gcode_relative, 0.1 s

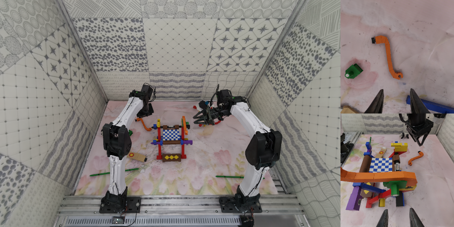R 372 -91 233, -1 87 -49, 100 2 1, 30. L 475 214 148, 31 8 -95, 33 -94 3, 38. Camera -118 57 881, 64 -1 -77, 0 -100 0

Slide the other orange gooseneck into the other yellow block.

T1 G91 G1 X0.0 Y0.0 Z0.0 A0.0 B0.0 C0.0 S30.9
T2 G91 G1 X4.3 Y4.2 Z-10.8 A0.1 B0.5 C0.6 S38.6
